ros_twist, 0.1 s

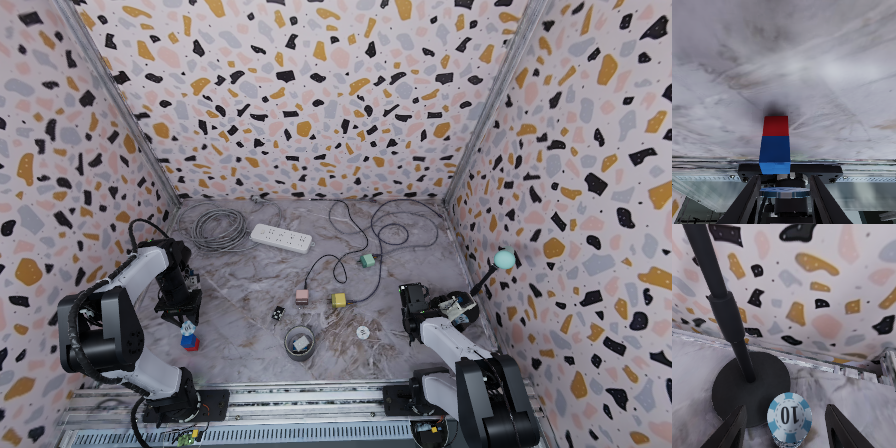R 194 -440 99, 25 -90 -35, -96 -27 0, 59. L 188 333 91, -34 -5 -94, 8 -100 3, 38. Camera -135 -52 887, 65 -4 -76, -3 -100 3

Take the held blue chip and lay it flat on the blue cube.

right_twist: {linear: {x: 0.009, y: -0.005, z: -0.029}, angular: {x: -0.01, y: -0.01, z: 0.01}}
right_gripper: {position: 0.060}
left_twist: {linear: {x: 0.006, y: 0.000, z: -0.001}, angular: {x: 0.00, y: 0.00, z: 0.00}}
left_gripper: {position: 0.034}
